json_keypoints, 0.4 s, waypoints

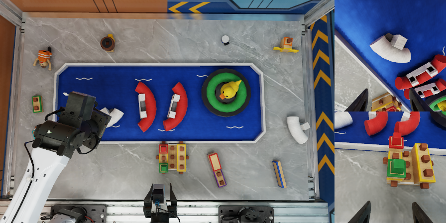R 116 2 76, 76 -2 -65, 3 -100 7, 57. L 322 194 130, 11 -15 -98, 88 -44 17, 61. Camera 301 -10 860, 10 -1 -100, 1 -100 1
{"right": {"points": [24.5, 4.7, 153.4, 114.7, 40.5, 73.0, 116.9, -36.3, 78.1]}, "left": {"points": [308.2, 212.1, 247.6, 357.6, 176.6, 136.6, 286.2, 211.8, 122.9]}}

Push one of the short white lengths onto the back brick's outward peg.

{"right": {"points": [28.2, -2.1, 134.1, 131.6, 36.9, 73.3, 132.1, -40.4, 73.8]}, "left": {"points": [299.7, 284.9, 196.3, 365.1, 253.0, 92.6, 286.0, 239.4, 78.9]}}
